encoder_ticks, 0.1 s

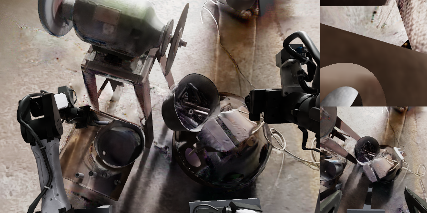R joints -13 76 99 -84 -7 -11, 274 -276 600, 51 1 -86, 1 -100 -1, 92. L joints 12 174 109 -37 29 -69, 405 239 16, -7 -50 -86, 99 -10 -2, 20. Camera 96 -9 1099, 33 -4 -94, -6 -100 2
1904,2914,3180,1093,1974,1921,92,2188,4028,3290,1628,2378,1258,20

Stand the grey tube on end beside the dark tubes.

1904,2914,3180,1093,1974,1921,92,2227,3881,3101,1707,2380,1432,0
